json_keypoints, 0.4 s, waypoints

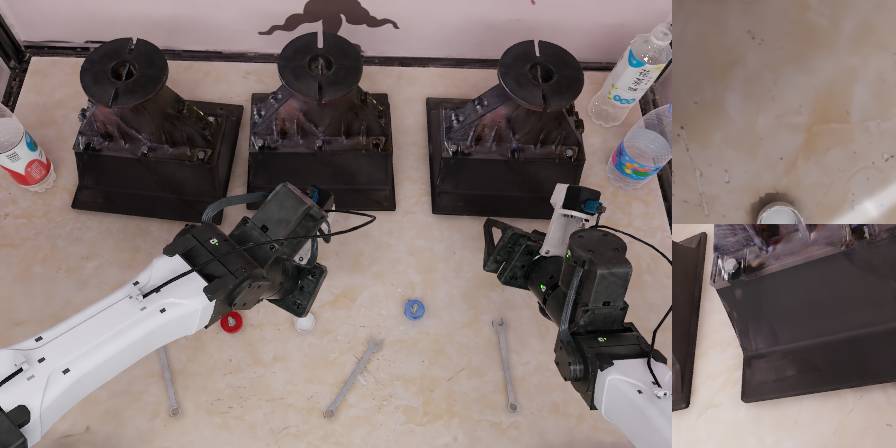R 351 -251 128, 83 21 -51, -2 -91 -40, 76. L 282 34 121, 29 -30 -91, -50 -86 13, 4. Camera 2 1 873, 43 -1 -90, 1 -100 2
{"right": {"points": [250.8, -275.5, 189.7, 352.0, -207.0, 147.8, 349.9, -294.7, 109.0]}, "left": {"points": [247.6, 70.2, 229.7, 276.1, 23.6, 122.2, 288.1, 44.2, 119.1]}}

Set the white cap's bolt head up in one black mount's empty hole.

{"right": {"points": [235.0, -234.5, 212.6, 300.0, -125.8, 210.2, 312.7, -165.2, 140.5]}, "left": {"points": [248.7, 97.3, 264.8, 303.6, 11.3, 200.9, 318.0, 24.9, 198.0]}}
